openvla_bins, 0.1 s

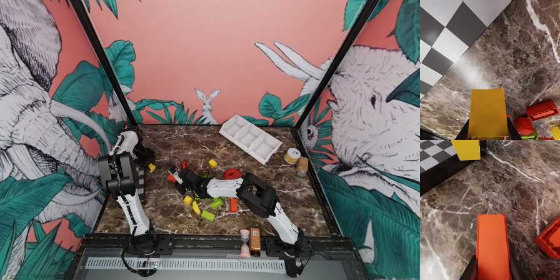R -176 218 911, -66 3 75, 56 -64 52, 31. L -313 144 905, 18 70 70, 50 -67 54, 31. Camera 894, 1 -63 -77

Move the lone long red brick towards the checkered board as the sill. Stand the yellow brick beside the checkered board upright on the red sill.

127 130 128 127 127 127 0 128 128 128 128 128 128 0
